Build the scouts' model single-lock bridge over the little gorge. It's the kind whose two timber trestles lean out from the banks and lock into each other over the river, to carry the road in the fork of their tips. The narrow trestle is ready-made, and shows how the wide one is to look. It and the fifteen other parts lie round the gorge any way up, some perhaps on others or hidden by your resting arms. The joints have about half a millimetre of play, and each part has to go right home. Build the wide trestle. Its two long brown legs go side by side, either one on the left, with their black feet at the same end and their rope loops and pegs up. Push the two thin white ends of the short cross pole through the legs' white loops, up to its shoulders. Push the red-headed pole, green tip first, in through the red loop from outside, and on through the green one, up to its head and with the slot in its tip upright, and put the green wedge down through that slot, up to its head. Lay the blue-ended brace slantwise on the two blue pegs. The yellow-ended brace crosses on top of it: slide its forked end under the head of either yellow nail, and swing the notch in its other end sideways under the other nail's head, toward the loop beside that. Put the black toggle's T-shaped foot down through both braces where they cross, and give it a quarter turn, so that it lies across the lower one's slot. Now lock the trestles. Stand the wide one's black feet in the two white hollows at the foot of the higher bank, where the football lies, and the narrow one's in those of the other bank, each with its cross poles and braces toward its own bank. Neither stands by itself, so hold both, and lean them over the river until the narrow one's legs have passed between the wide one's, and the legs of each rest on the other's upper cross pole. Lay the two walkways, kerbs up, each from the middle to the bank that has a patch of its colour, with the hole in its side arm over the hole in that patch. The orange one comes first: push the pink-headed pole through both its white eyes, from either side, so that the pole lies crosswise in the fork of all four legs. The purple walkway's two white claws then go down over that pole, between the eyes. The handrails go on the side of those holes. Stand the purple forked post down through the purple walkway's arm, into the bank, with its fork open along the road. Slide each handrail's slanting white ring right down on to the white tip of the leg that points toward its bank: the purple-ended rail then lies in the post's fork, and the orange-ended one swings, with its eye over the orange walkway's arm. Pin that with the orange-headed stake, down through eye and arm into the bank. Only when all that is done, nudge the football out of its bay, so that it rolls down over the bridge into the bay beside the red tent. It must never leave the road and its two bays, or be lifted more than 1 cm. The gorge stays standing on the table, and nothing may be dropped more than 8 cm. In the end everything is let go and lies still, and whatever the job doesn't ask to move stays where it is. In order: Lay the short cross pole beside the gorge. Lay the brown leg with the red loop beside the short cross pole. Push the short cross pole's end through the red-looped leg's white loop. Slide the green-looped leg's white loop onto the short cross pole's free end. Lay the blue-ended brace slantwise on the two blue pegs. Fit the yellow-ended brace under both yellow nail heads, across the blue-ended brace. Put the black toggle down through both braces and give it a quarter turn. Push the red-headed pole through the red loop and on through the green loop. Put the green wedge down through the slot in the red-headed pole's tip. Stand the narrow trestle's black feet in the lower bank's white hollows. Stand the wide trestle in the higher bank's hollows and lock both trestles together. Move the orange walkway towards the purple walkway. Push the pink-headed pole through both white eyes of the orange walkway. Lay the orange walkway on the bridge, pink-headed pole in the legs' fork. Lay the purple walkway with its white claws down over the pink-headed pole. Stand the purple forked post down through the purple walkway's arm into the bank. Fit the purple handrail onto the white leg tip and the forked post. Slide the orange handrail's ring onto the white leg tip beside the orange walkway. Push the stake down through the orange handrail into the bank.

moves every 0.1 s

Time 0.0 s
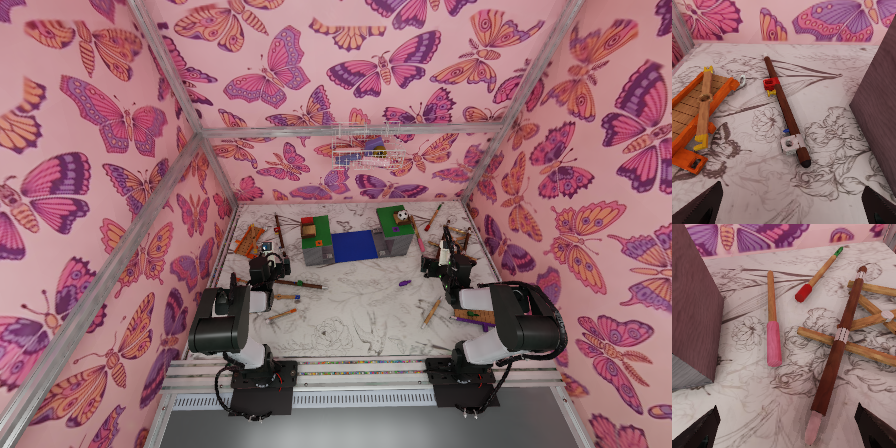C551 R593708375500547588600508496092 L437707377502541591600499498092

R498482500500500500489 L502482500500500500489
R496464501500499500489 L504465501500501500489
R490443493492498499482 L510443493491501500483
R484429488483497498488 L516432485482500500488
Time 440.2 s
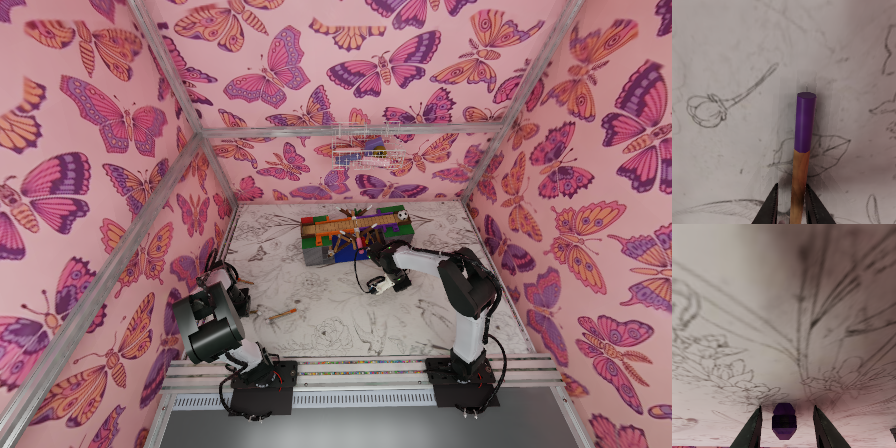C551 R560721354537592513469500595034 L415723326506600496488505599017

R501502498 L502506502
R500502498 L502506503
R500502498 L503506503
R500502498 L503506503
R500502498 L502506502
R500502498 L502506502
R500502498 L503506502
R500502498500500501465 L503504502
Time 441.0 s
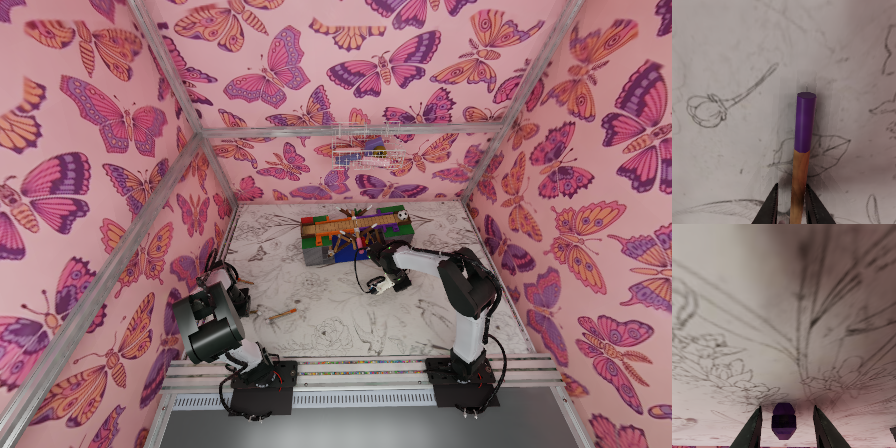C551 R560721354538592513469499595025 L415723326506600496488505599017

R500502498500500501465 L502503502
R498493500501500502485 L503503502
R496485502501500503485 L503503502
R497477501501500503485 L502503502502501499482
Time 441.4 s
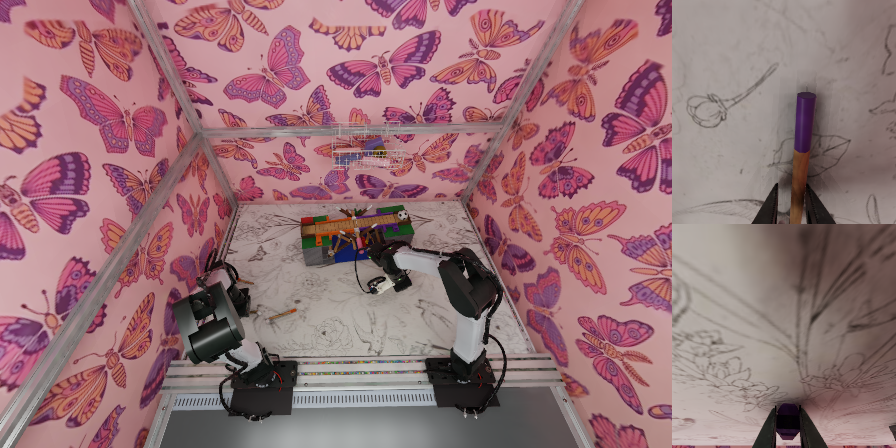C551 R560721354538592513469499595015 L415723327506600497488504599012

R497468501 L502503502502501499482
R497464500500500501490 L502495504503501499494
R496461500 L501488506504501500493
R497469501 L500482505503501501493
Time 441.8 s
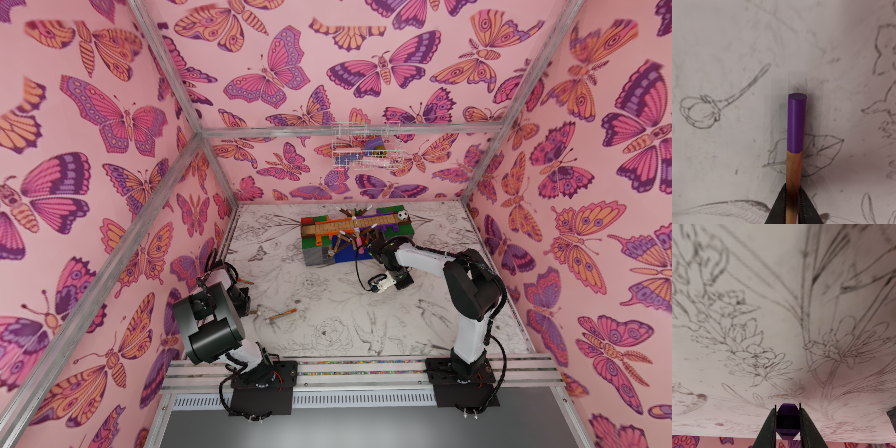C551 R561716353538592511469501595015 L415722327506600498488503599007

R498476499 L500478504503501501493
R497480501 L500476504
R495482503 L499479504
R494482504503500502490 L500481503501501500493
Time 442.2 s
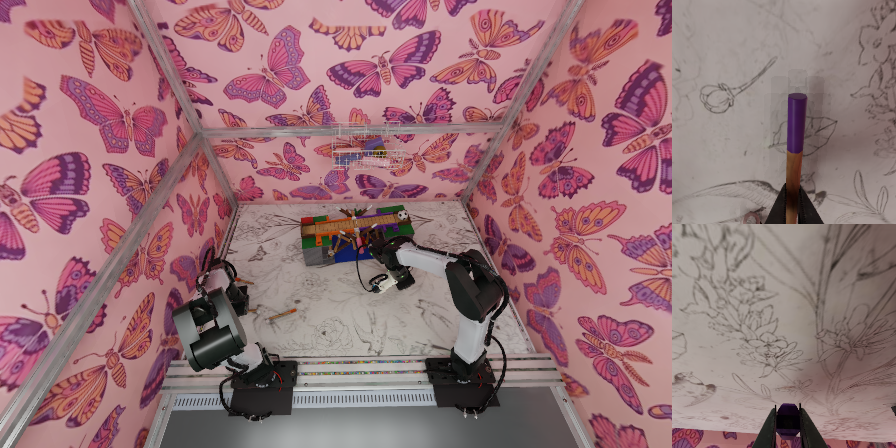C551 R561714352538592510469503595015 L415718327505600498488502599007

R494482505503500502490 L500482502
R495484505503500502490 L500482502501501499493
R497490502 L500482502
R499496500 L500483503501500500493
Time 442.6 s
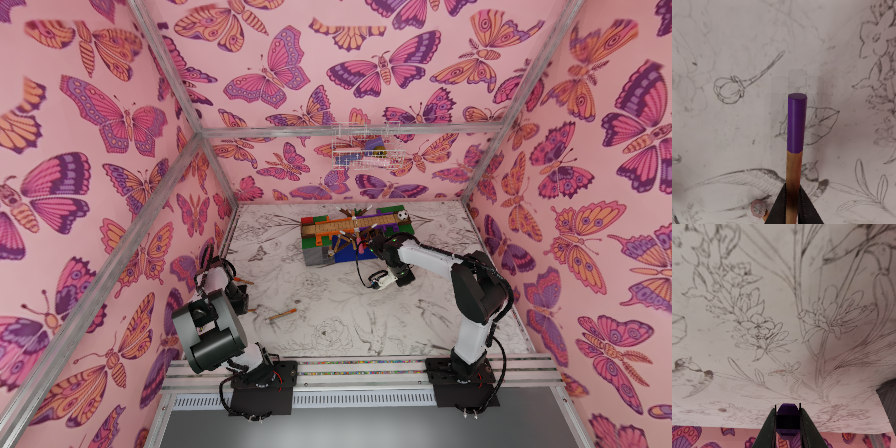C551 R560710354537592512469500595015 L416716326507600497489504599007

L499486503
L499488504
R499501501 L499490504
R499502501 L499490505
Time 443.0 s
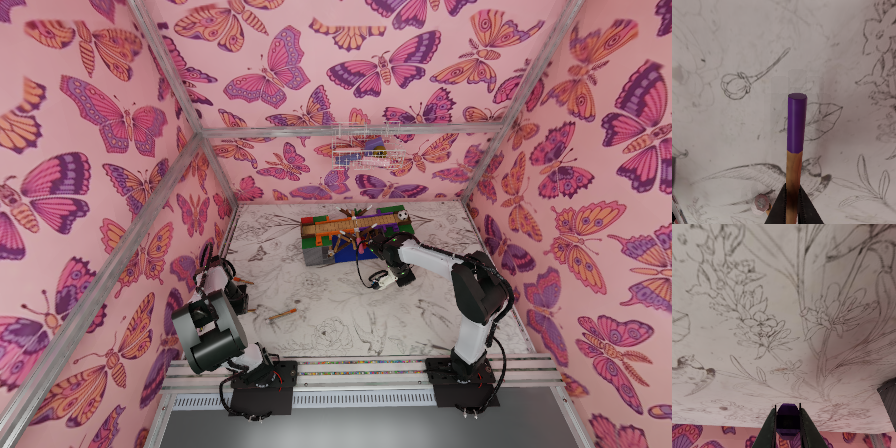C551 R561710353537592512469500595015 L416715326507600496489505599007

R499502501 L498490506503500501493
R499502501 L498490506503500501493
R499502500 L498492505
L499495503
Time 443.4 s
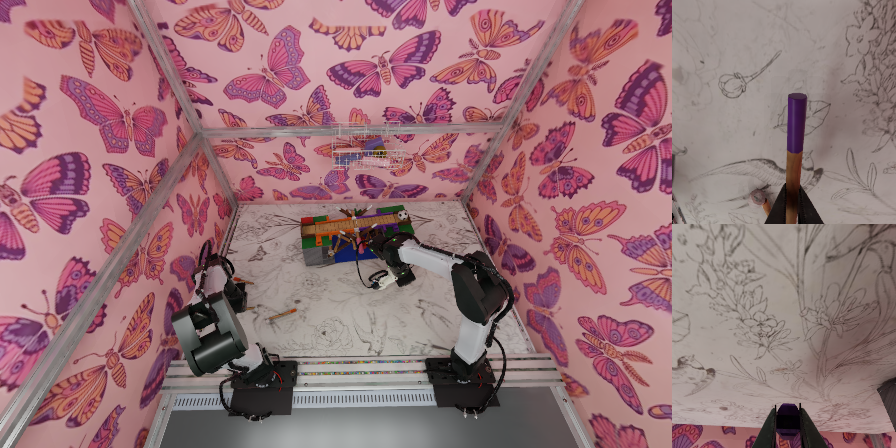C551 R560710353537592512469500595015 L415713327506600498489503599007

hold
hold
hold
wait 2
R502491498505505503490 L508499499500509500493
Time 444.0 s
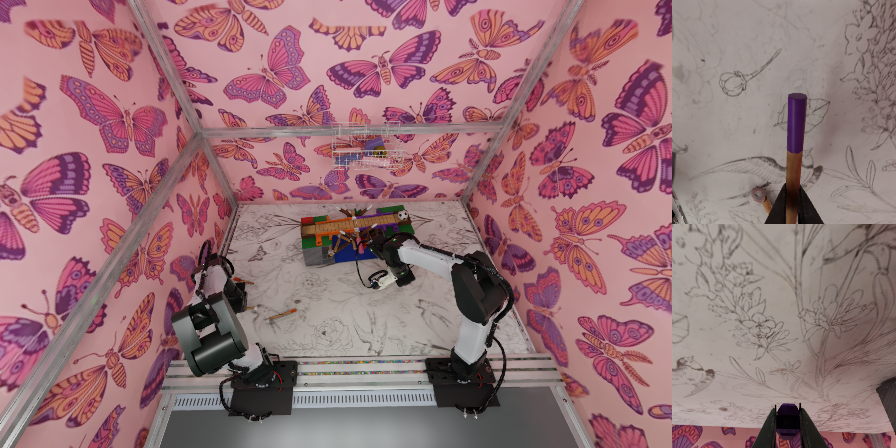C551 R560710354537592512469499595015 L416712327506600498489503599007

R504480495510510507490 L517498497500518500493
R504467495517517513490 L525496497500530500493
R504457495522522519490 L531496495500538500493
R502458501525526523490 L533498493499543499493
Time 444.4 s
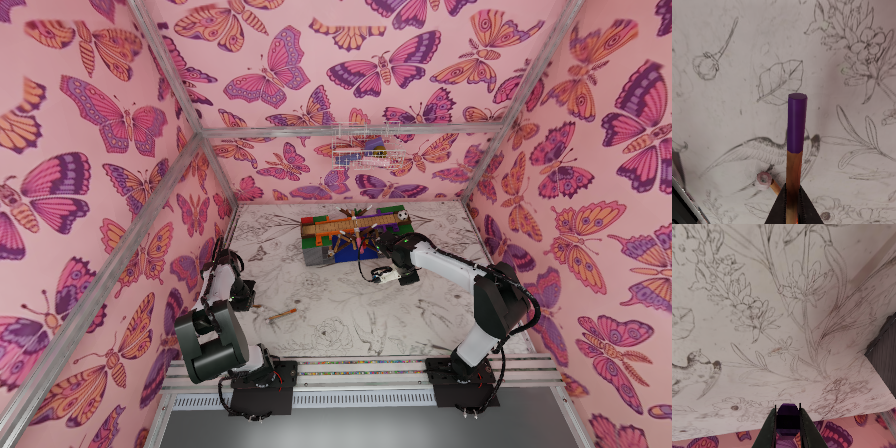C551 R560700352527593524485480597015 L423709328505600500518499598007

R500464505526528525490 L533500492498546499493
R499471511525530527490 L531499495499548500493
R497473516525530528490 L529497499500548501493
R495472523525530531490 L528500498499548501493
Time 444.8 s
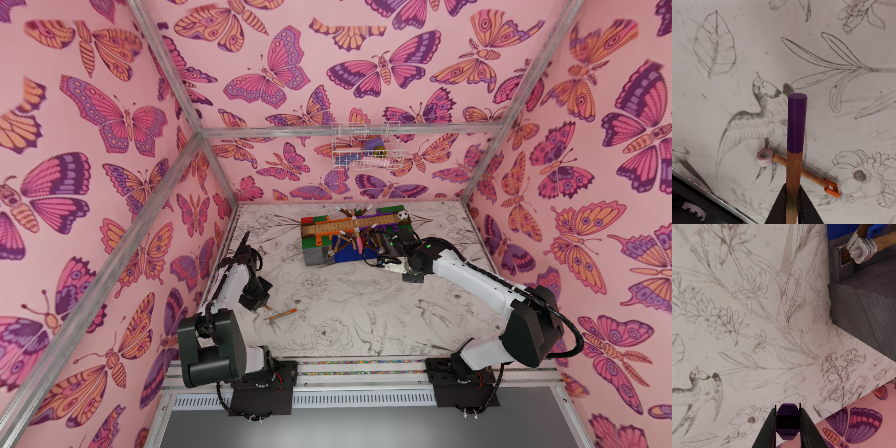C551 R561690353514591540518458589015 L435708328506600498561498579007

R493470528526529533490 L527502498498548501493
R491468532526528534490 L526502500498549502493
R490467534526526535490 L526501501499549502493
R489467535525523533490 L527501504500549502493
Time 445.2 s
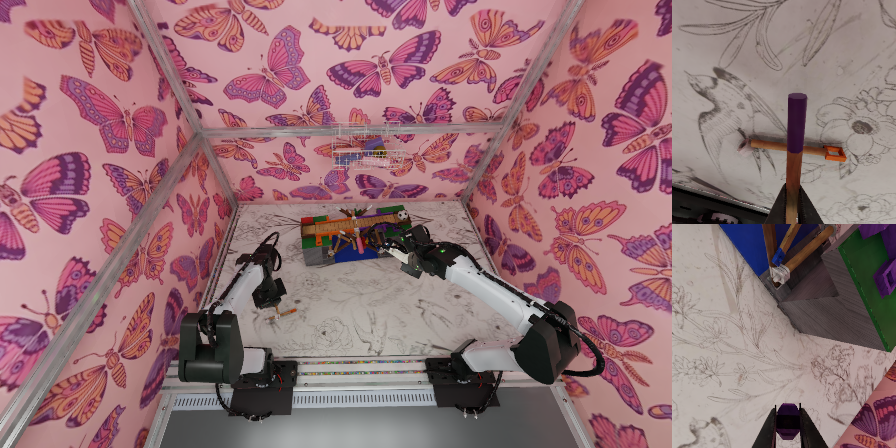C551 R560683360502582557552451570015 L445707327505600495592497540007

R490467535524521532490 L527501505501549502493
R491468534522518529490 L528502505501549502493
R492468532521516528490 L529502506501549502493
R493472531519514525490 L532503507501549502493
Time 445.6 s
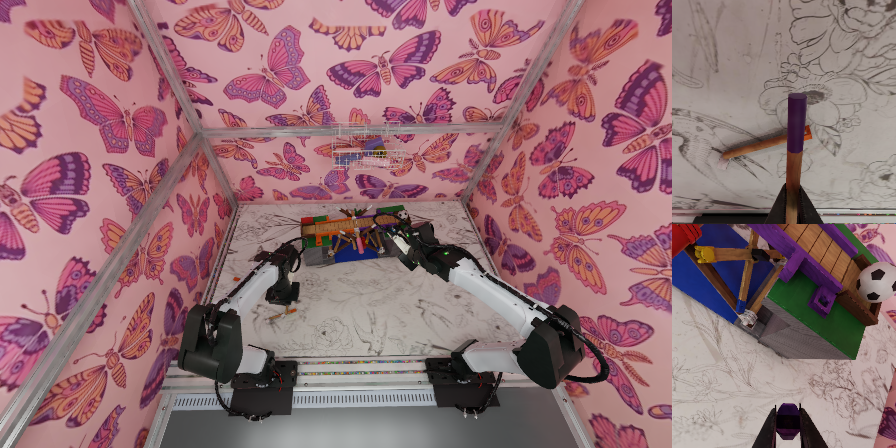C551 R558679367495573569574456552015 L456707327503600494599497490007

R493476529517512522490 L534504508501549502493
R494476527516510520490 L536505508502549501493
R495476526515509519490 L538506508502549501493
R496478525514508518490 L542507509503549501493
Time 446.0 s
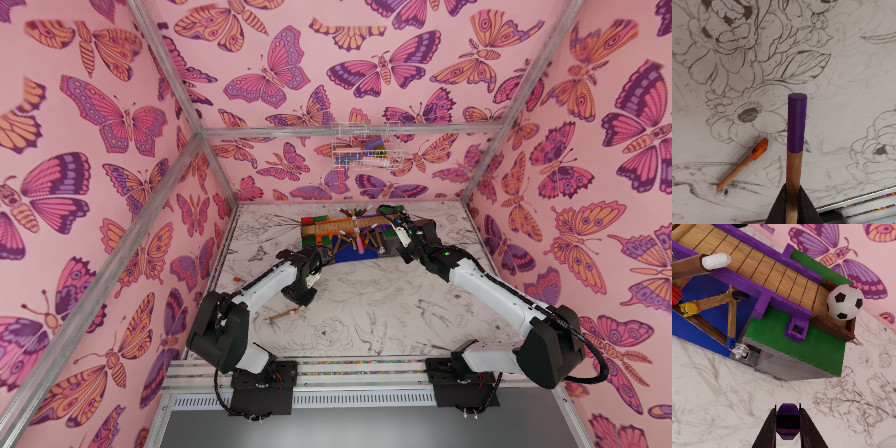C551 R556675372492564576584464540015 L468707327500600493582496444007

R496479525514508518490 L546509510503549500493
R496481525514507517490 L550511510504548500493
R496481525514507517490 L554514510504548499493
R496481526514507517490 L556517510504546499493
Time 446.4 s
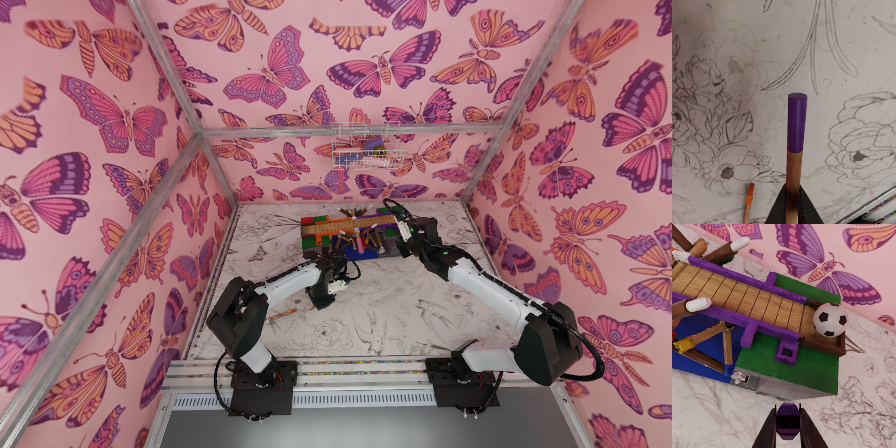C551 R556673377490558581590472532015 L483710327497600494545496411007

R496480527514506517490 L557520511504543499493
R496481528514506517490 L551521512504535499493
R497481528514506517490 L546521512505529499493
R496483528514505516490 L529515510504519499493
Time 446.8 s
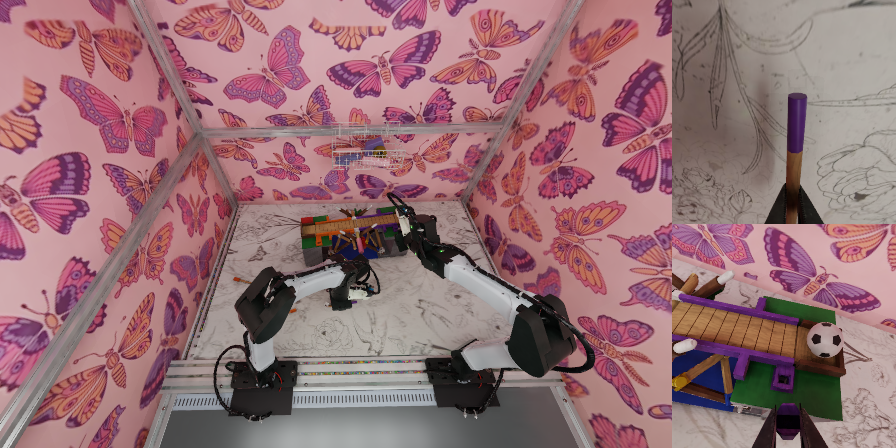C551 R554672383488551585595481525015 L498715329496600496512497401007

R496484528514505516490 L516509509504511499493
R496481527514504515490 L506505508503505499493
R497478526514504514490 L504504507503503500493
R498481521513503512490 L504504507503502499493
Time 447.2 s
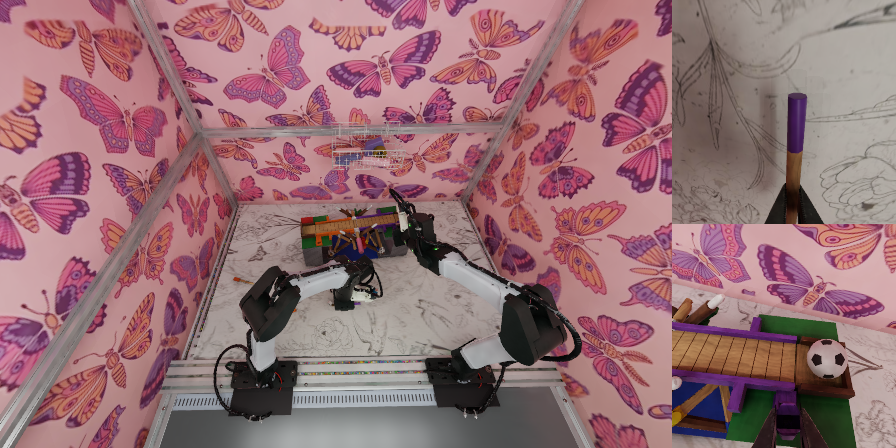C551 R553673389487546588597488520015 L500716329497600498506498400007

R499484518511503510490 L504505506503502500493
R500484513510502508490 L503504505
R501484510509501506490 L502504503
R501484508508501505490 L501503502
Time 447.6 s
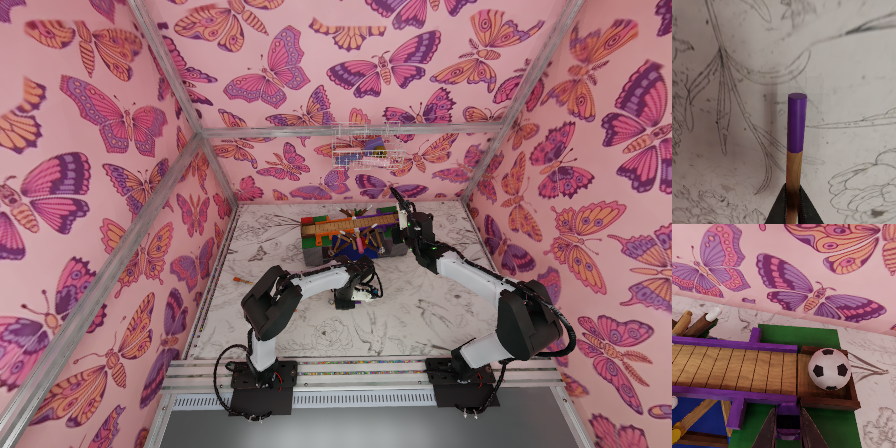C551 R553673391487543589598491519015 L500717331497600500505500400007

R501485507508501505490
R501485507508501505490
R501485507508501504490
R501487506507501504490
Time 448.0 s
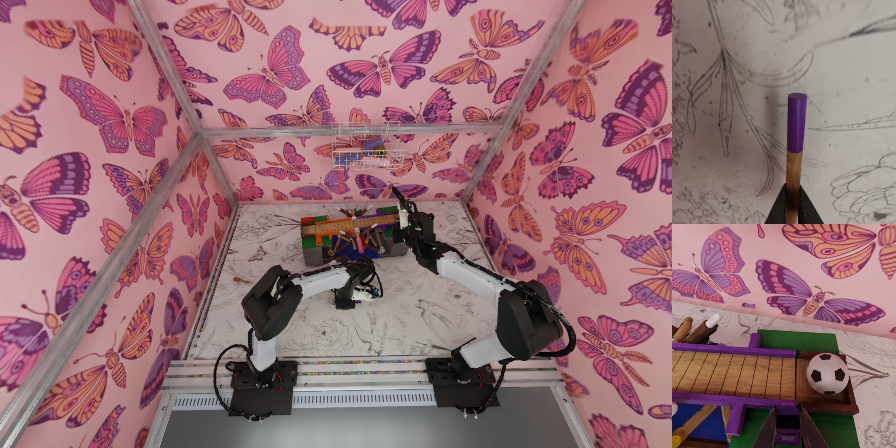C551 R553671392486541590598493518015 L501717331497600500504500400007

R501489505506501503490
R500491503504500502490
R500494502
R500497501
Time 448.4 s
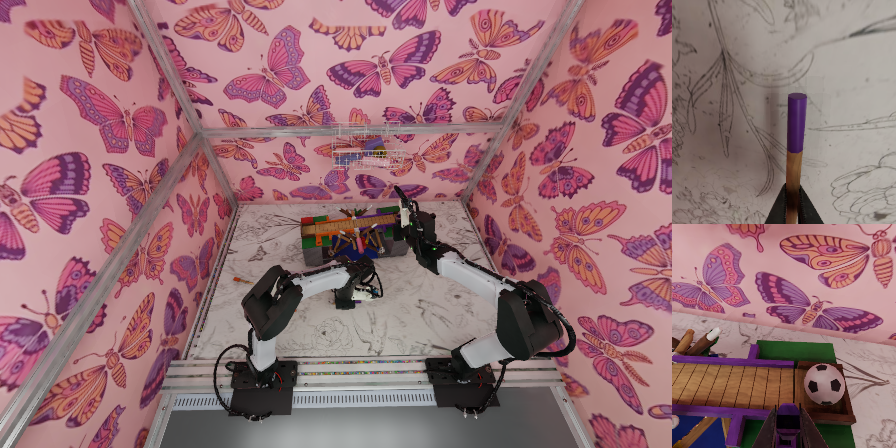C551 R553669393486537592598494517015 L501717331497600500504500400007

hold
hold
L499504498
L498508497499500500493
L497511497
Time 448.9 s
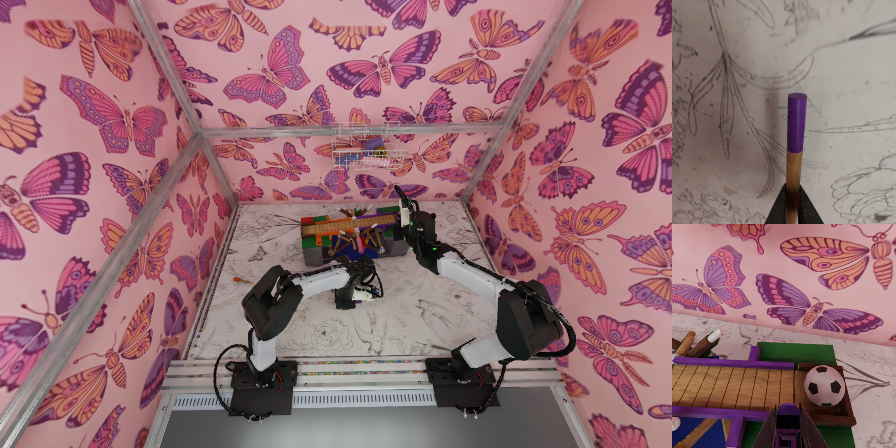C551 R553669393486536592598494518015 L501717332497600501504501400007

L495514496498499501493
L493515494498499502493
L496514496
L498512498499499500493
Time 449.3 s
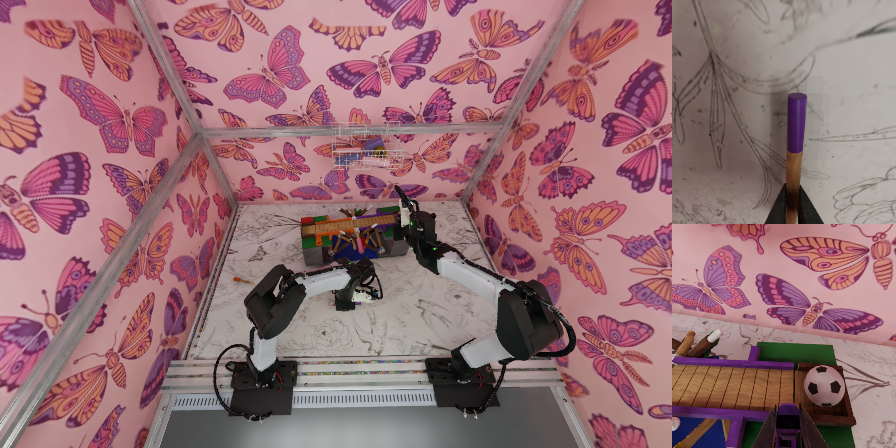C551 R553669393486536592598494518015 L501720331496600500504500400007

L499510500
L499507499
L497506498
L496506497
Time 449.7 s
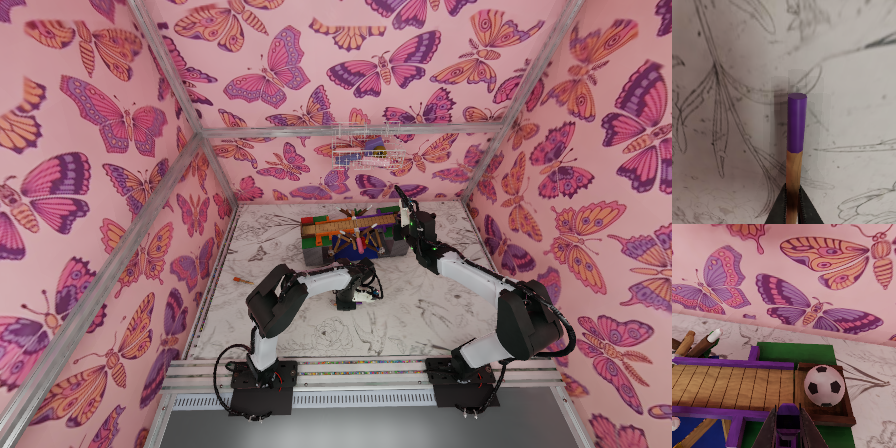C551 R553669393486536592598494518015 L502721332497600501504501400007

L496505496
L495505496
L495505496
L496504496
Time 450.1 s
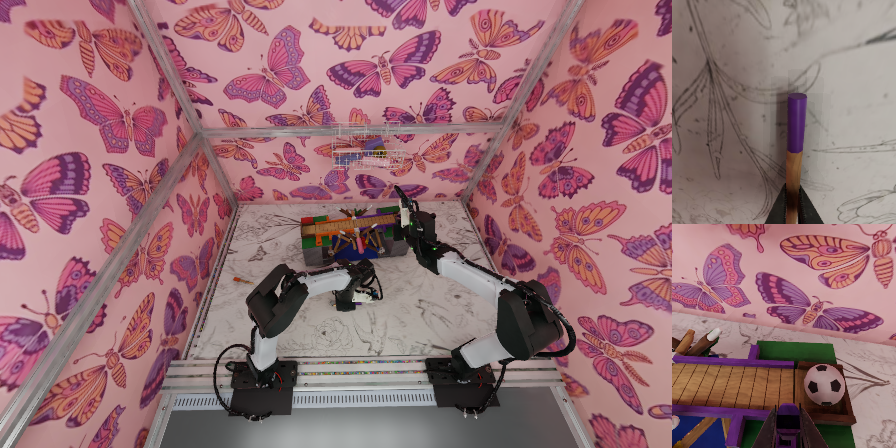C551 R553669393486537592598494518015 L501722331497600500504500400007

L497502498
hold
L499501499500500499514
L500500499500500499511
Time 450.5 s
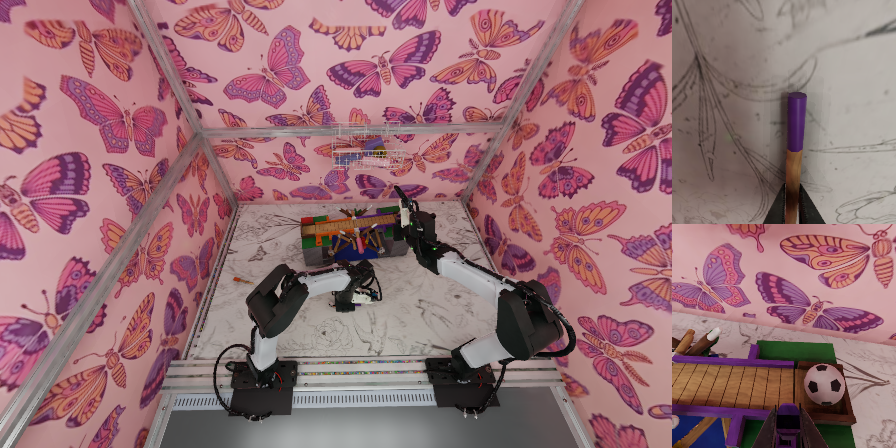C551 R553669393486537592598494518015 L500723331496600500504500400013

L501499499500500499509
L502498501
L502498501
L501497501
L501498501
L501498501
L501498501
L501498501
L501498501
L501498501
L501498501
L501498501
L501498501
L501498501
L501498501
L501498501
L501498501
L503488502
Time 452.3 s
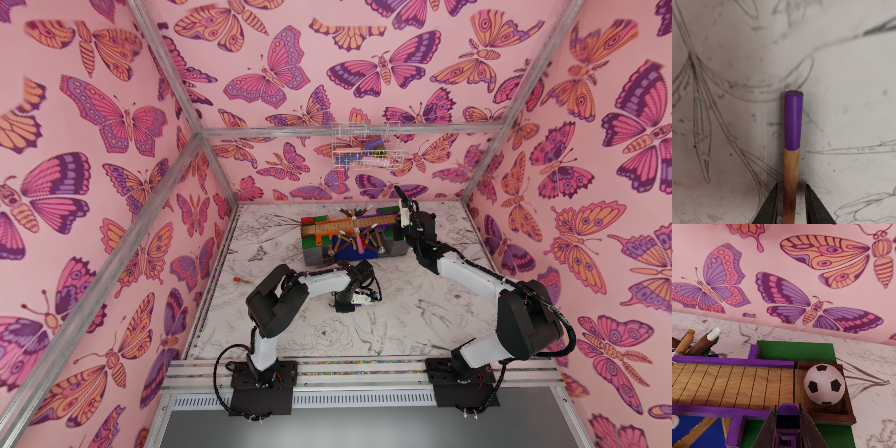C551 R553669393486537592598494518015 L501723331497600499504500400017

L504478502502500498500
L503466501
L499460498
L502453507498493495505
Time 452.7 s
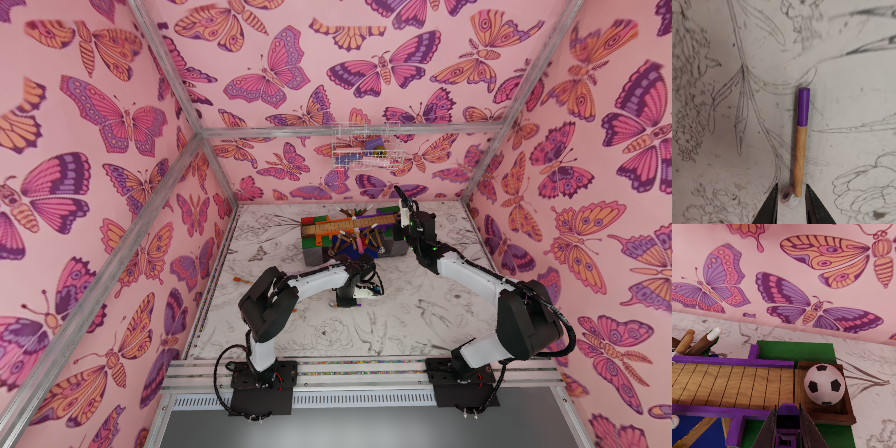C551 R553669393486537592598494518015 L503712333502600503504503400018

L506450515497487490505
L512447524495481482507
L515445530495477477500
L518448534493477474506
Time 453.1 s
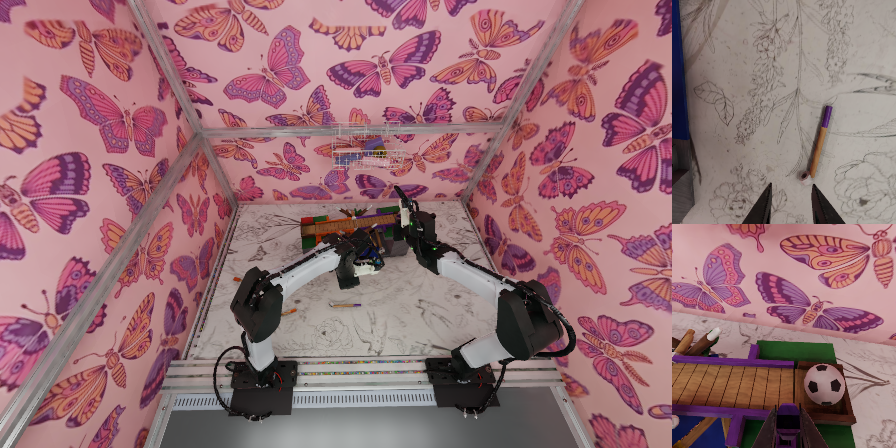C551 R553669393486537592598494518015 L508694343521598505523500403026

L521452537493477471500
L519452541493478469500
L518452544493479467500
L516452548495482466500
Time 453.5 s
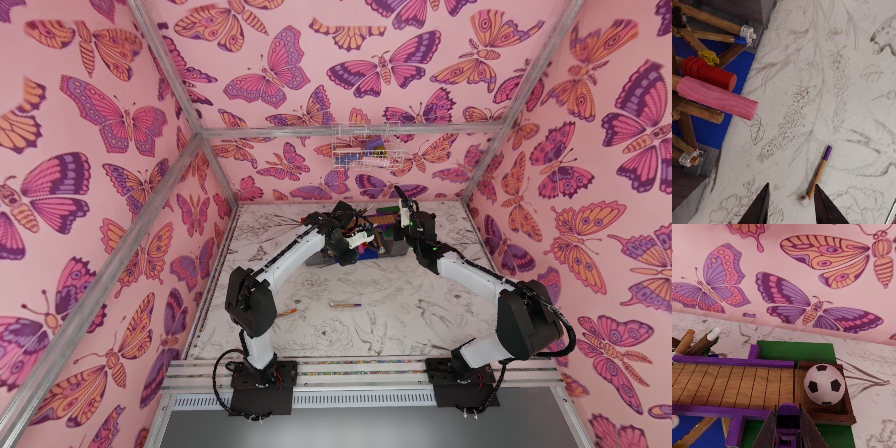C551 R553669393486537592598494518015 L511677356547588510544487411029

L514453550497484465500
L510462547497488468500
L508468544498491471500
L507476537499494475500
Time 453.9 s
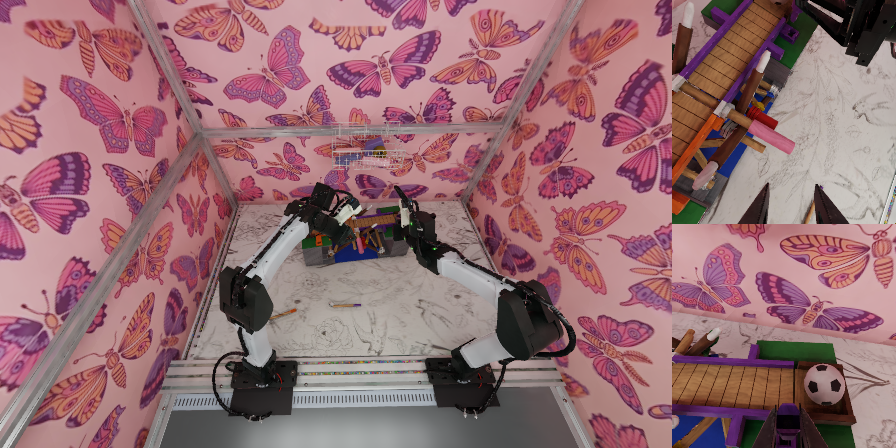C551 R553669393486537592598494518015 L510665369568571519552472419029

L507482532500497478500
L508490522500499484500
L509497515500501489500
L510503510500502494500
